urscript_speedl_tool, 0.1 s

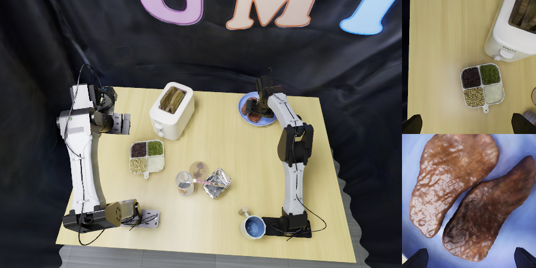R 293 948 607, 1 97 24, 98 3 -20, 88. L -291 684 392, 2 88 48, 100 1 -6, 92. Camera 1002, 1 89 46, 100 -1 0

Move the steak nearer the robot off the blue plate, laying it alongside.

speedl(in_tool([-0.011, 0.006, 0.047, 0.01, 0.02, 0.00]), a=5) # right
rq_move(8) # right
speedl(in_tool([0.000, 0.000, 0.000, 0.00, 0.00, 0.00]), a=5) # left
rq_move(0) # left
